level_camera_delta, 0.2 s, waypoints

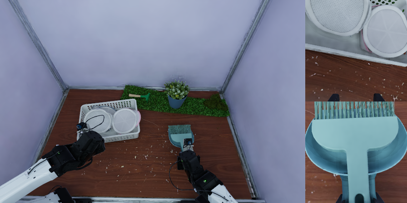R 161 815 329, -4 64 77, 100 2 4, 30. L -249 724 346, 6 72 69, 91 -33 26, 40. Camera 907, 0 77 63, 100 0 0

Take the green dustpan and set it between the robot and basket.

R488503486499511498489 L519513476481498490493
